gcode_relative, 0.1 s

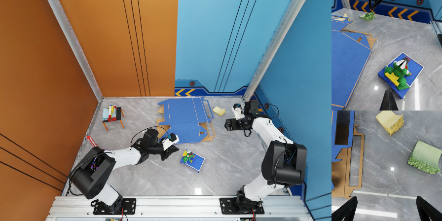R 398 -347 113, 50 7 -87, 10 -100 -3, 90. L 249 -2 102, 16 -89 -43, -97 -22 8, 0. Camera -135 49 875, 65 1 -76, 0 -100 -1

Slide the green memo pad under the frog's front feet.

T1 G91 G1 X7.7 Y-11.5 Z-4.4 A-0.1 B0.2 C-2.3 S90.9
T2 G91 G1 X-1.0 Y-3.5 Z-3.2 A-0.5 B-0.5 C-1.7 S0.0
